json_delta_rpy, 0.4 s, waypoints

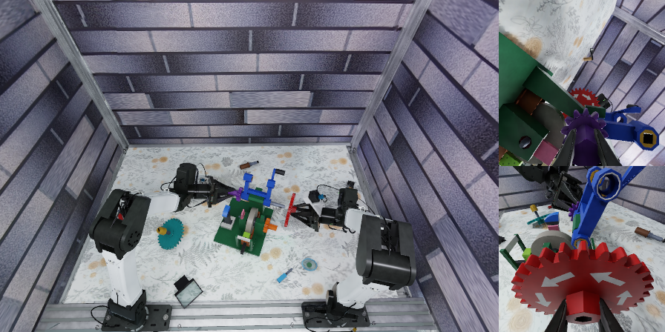R 306 -214 121, 33 90 -28, 93 -36 -6, 30. L 390 24 125, 14 -95 -28, 51 -17 84, 20. Camera -115 -36 903, 63 -1 -78, -2 -100 0

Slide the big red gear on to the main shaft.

{"right": {"position": {"x": -0.7, "y": 2.1, "z": 4.6}, "rotation": {"roll": 1.5, "pitch": -1.5, "yaw": 1.0}, "grip": 0.00}, "left": {"position": {"x": -4.5, "y": -4.9, "z": 0.7}, "rotation": {"roll": -0.5, "pitch": 0.0, "yaw": -1.5}, "grip": 0.00}}
